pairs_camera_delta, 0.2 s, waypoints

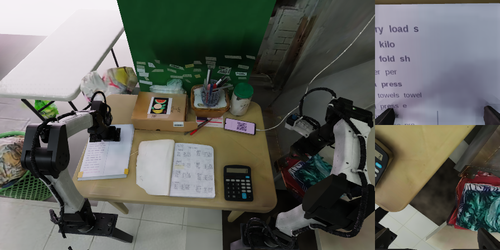R 421 90 752, -12 44 89, 80 -48 35, 93. L -384 71 988, -2 41 91, 100 -2 4, 89. Camera 877, 1 -56 -83

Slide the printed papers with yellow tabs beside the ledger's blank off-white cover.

R: position x=+0 y=+0 z=+0 grip=+1 | L: position x=-3 y=-31 z=+9 rotation rx=+6.0 ry=-0.1 rz=-0.1 grip=+1
